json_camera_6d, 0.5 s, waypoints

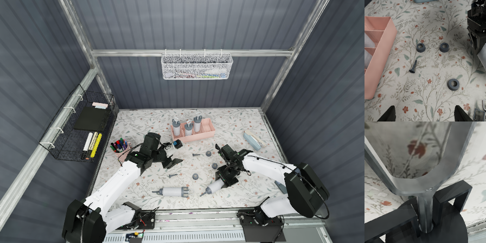R 202 330 839, -32 74 59, 50 66 -56, 43. L -21 168 784, 73 12 67, 37 76 -53, 61. Camera 900, 0 -64 -77
{"right": {"position": [0.202, 0.330, 0.839], "rotation": [0.808, -0.114, 0.579, 0.495, 0.664, -0.561], "gripper": 0.043}, "left": {"position": [-0.021, 0.168, 0.784], "rotation": [0.575, -0.638, -0.512, 0.369, 0.761, -0.533], "gripper": 0.061}}

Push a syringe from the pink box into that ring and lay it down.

{"right": {"position": [0.207, 0.347, 0.856], "rotation": [0.845, -0.152, 0.513, 0.471, 0.666, -0.578], "gripper": 0.036}, "left": {"position": [-0.043, 0.195, 0.812], "rotation": [0.685, -0.565, -0.460, 0.226, 0.765, -0.603], "gripper": 0.062}}
